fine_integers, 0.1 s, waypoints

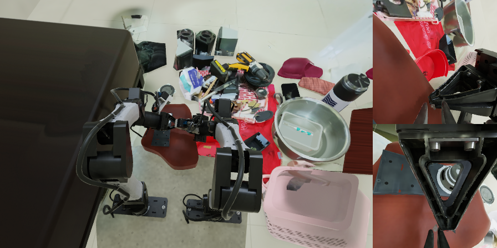R 288 -9 181, 27 77 -58, 93 -5 36, 3. L 295 20 195, 16 -86 -49, -37 -51 78, 14. Camera -96 -40 917, 48 3 -88, 7 -100 0
28831,-904,18124,-16692,-18904,-12001,316,29548,1964,19490,20818,-3029,3969,1376

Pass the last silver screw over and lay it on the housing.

28848,-905,18130,-16666,-18954,-12066,0,28753,1649,18613,20890,-2853,3598,1316
